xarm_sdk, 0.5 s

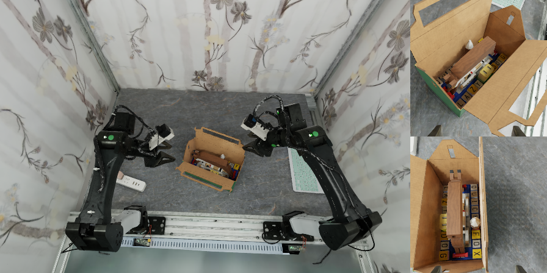R 263 -111 285, 26 65 -71, 92 -38 -1, 56. L 212 173 272, 18 -77 -61, -93 -34 15, 55. Camera -122 33 974, 50 2 -86, 4 -100 0
right.set_servo_cartesian([262.9, -111.4, 284.7, -179.3, -44.9, 66.9])
right.set_gripper_position(503)
left.set_servo_cartesian([211.8, 173.4, 271.6, 166.3, -50.9, -59.4])
left.set_gripper_position(497)

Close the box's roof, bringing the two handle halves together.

right.set_servo_cartesian([265.8, -109.3, 285.1, -182.1, -48.6, 70.3])
right.set_gripper_position(501)
left.set_servo_cartesian([176.6, 175.0, 269.7, 198.8, -49.8, -98.2])
left.set_gripper_position(502)
